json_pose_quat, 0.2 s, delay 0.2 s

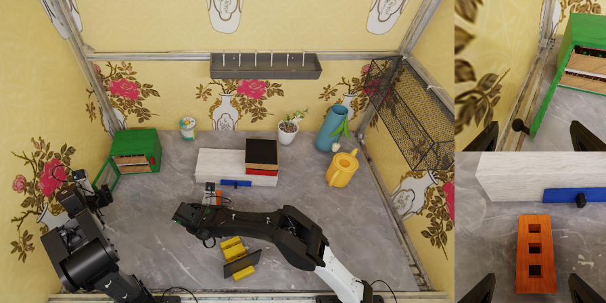R 313 122 54, 74 -4 -68, -8 -100 -3, 76. L 359 540 112, 85 29 -44, 33 -95 0, 73. Camera -130 61 894, 65 0 -76, 0 -100 0
{"right": {"position": [0.313, 0.122, 0.054], "rotation": [0.003, 0.915, -0.040, 0.402], "gripper": 0.076}, "left": {"position": [0.359, 0.540, 0.112], "rotation": [0.085, -0.837, -0.141, -0.521], "gripper": 0.073}}

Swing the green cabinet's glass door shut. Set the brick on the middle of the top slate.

{"right": {"position": [0.311, 0.118, 0.049], "rotation": [0.014, 0.916, -0.035, 0.399]}, "left": {"gripper": 0.074}}
